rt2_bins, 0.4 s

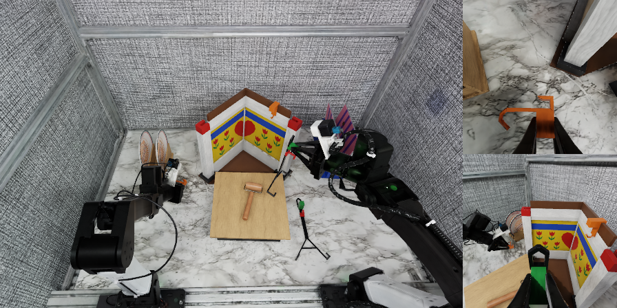R 307 -121 354, 63 76 -18, 77 -64 0, 16. L 379 254 62, 66 -32 -68, -35 -93 10, 17. Camera -151 66 873, 65 -1 -76, -2 -100 0

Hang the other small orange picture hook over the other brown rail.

0 128 128 128 128 128 128 255 127 104 164 82 123 162 249
